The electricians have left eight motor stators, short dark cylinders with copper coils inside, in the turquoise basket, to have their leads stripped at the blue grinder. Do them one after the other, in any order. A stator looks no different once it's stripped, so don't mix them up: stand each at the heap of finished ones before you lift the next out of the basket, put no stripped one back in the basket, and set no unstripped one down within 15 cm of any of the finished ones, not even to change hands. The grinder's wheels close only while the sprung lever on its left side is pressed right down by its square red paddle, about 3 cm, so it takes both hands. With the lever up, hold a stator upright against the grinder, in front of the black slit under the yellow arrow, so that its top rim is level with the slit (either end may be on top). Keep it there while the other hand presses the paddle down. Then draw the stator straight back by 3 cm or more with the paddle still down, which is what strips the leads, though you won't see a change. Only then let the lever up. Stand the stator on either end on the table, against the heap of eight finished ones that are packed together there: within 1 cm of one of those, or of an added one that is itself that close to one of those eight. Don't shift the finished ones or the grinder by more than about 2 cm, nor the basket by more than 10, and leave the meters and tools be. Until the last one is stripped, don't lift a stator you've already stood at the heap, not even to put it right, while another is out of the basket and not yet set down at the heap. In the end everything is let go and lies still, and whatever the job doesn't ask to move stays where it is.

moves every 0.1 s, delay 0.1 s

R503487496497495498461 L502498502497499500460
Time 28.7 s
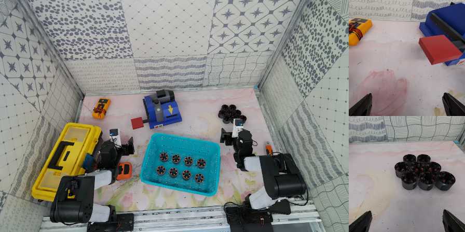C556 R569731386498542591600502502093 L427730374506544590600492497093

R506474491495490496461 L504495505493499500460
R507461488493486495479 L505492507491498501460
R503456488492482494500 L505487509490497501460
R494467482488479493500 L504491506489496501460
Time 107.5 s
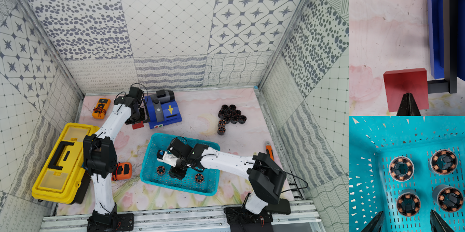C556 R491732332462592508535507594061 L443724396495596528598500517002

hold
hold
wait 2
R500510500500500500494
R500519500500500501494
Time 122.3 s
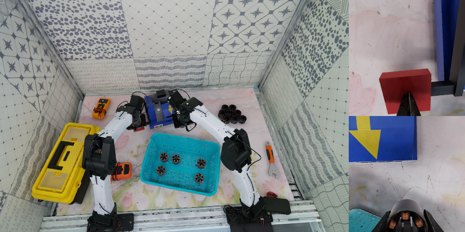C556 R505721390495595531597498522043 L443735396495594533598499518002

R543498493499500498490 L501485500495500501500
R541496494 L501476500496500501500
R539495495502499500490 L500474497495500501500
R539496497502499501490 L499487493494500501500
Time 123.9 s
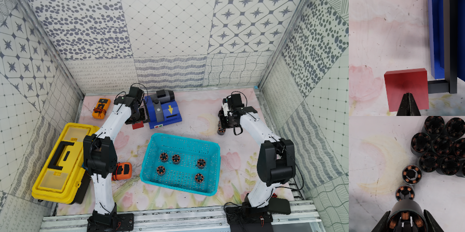C556 R562725390496592538599500512043 L443724396494596528598501518002

R535503496501498502490
R532507500501497502490
R529513502501497502490
R515523504500496502490
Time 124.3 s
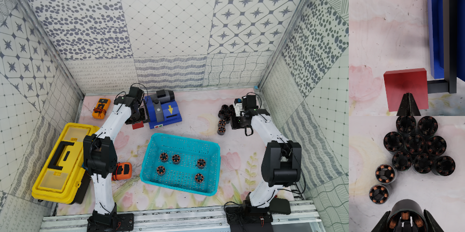C556 R576726390496591541600500509043 L443724396494596528598500518002

R504533507498496502490
R496538510497496502490
R493542510496496502490
R494532505496497502490
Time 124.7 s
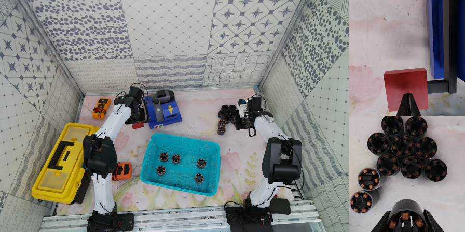C556 R581732393495590543600500510043 L443724396494596528598500518002

R494528505497498501490
R494525506497498501490
R494525505497498502490
R494527502496498502490
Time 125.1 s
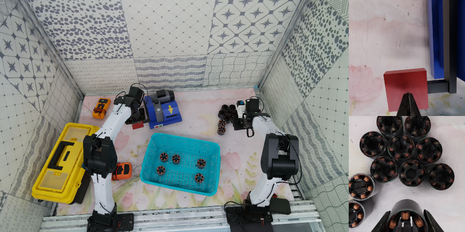C556 R581737396495590544599500510043 L443724396494596528598500518002

R494524501496498502490
R494523501496498502490
R494523500495498502490
R494524500495498502490
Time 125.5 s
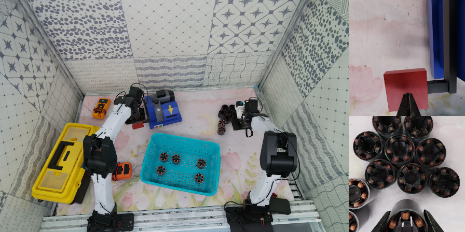C556 R581740398495589545599500510043 L443724396494596528598500518002

R494521499496498501490
R494519500496498501490
R494518499496498501490
R494519498495498502490
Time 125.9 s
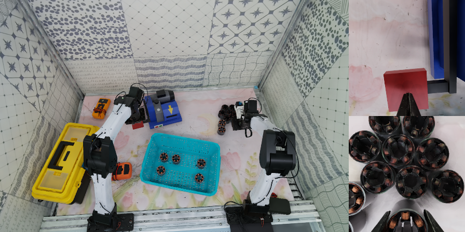C556 R581742399495589545599500510043 L443724396494596528598500518002

R494519497495498502490
R494518497495498502490
R494516497496498501490
R494516497495498501490
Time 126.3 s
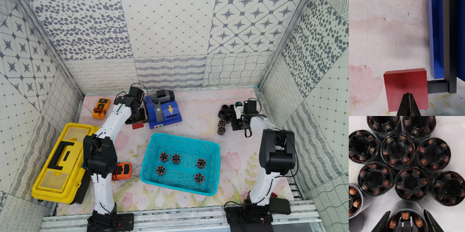C556 R581743399495589545599500511043 L443724396494596528598500518002

R494516496495498502490
R494516495495498502490
R494513495495499502490
R495507497497499501490
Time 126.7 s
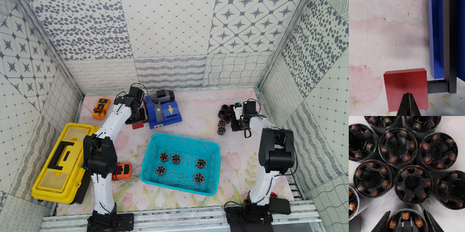C556 R581746399494590543599501511043 L443724396494596528598500518002

R497502498
R498501498
R498501498
R498501498
R498501498
R498501498
R499501499
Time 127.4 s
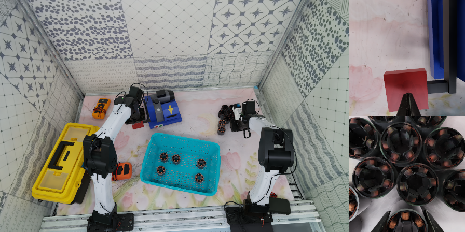C556 R580747398494590542599501512043 L443724396494596529598500518002

hold
hold
hold
hold
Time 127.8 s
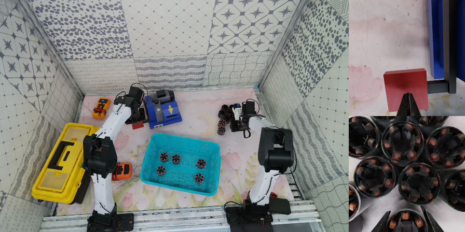C556 R580747398494591542599502512043 L443724396494596529598500518002

R500501499500500500521
R500501500500500500521
R500501499500500500516
hold
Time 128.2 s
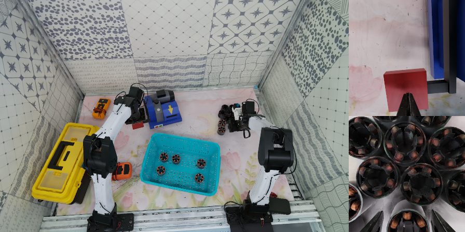C556 R579747398493591542599502513063 L443724396494596529598500518002

R502501499
R502501499
R502501499
R502501499
R502491499
R502482499
R501468498
R500453499501499499500
R496443494502497499500
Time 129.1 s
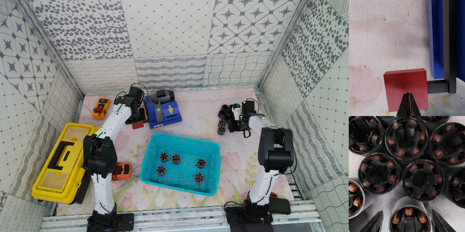C556 R579745397492592539599503513063 L443724396494596529598500518002

R493439488503494499500
R486445480502492499500
R481451476500490499500
R474458475500489499500
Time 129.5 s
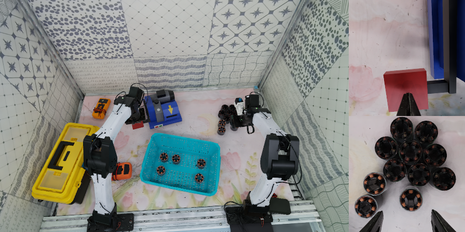C556 R577730395492591541599502516063 L443724396494596529598500518002

R471460474500489499500
R468464473500490500500
R467468471501490500500
R465475471501491500500
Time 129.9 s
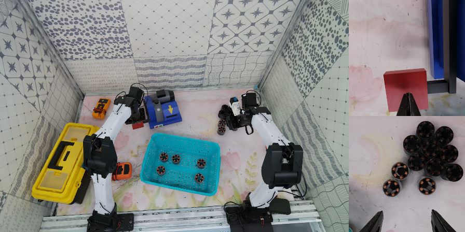C556 R568720388488591540596501527063 L443724396494596529598500518002

R464482469500491499500
R463489468499492499500
R465492469499493499500
R467492470499494499500
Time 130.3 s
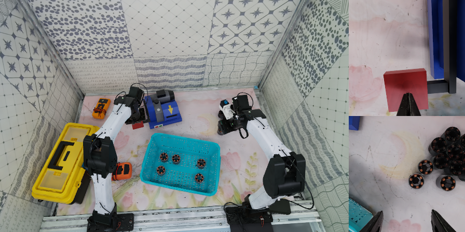C556 R555715379483591538592501539063 L443724396494596529598500518002

R469490471500494498500
R469490472501495498500
R469491471501495498500
R469491472501495498500
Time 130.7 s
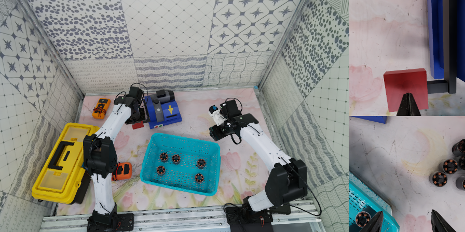C556 R543714371479591536588501548063 L443724396494596529598500518002

R470491473501496499500
R470491473501496499500
R471492473500496498500
R471493474501496498500
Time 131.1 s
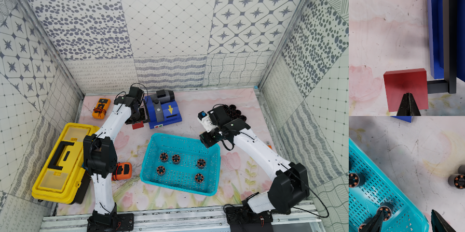C556 R530712362476591534583501556063 L443724396494596529598500518002

R470494476501496498500
R469498480502496499500
R468501483502496499500
R468508488502496499500
